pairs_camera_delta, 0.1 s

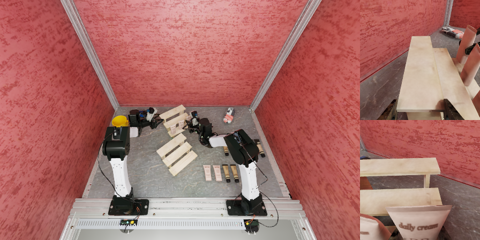R 63 3 1013, -52 -47 71, 85 -41 35, 38. L -136 -15 1008, 81 -29 50, 55 66 -52, 51. Camera 894, 1 -63 -78

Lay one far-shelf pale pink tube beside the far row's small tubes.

R: position x=+21 y=+12 z=-14 rotation rx=-6.5 ry=+2.8 rz=+0.2 grip=-5 | L: position x=+0 y=+0 z=+0 rotation rx=-0.1 ry=+0.1 rz=+0.0 grip=-8
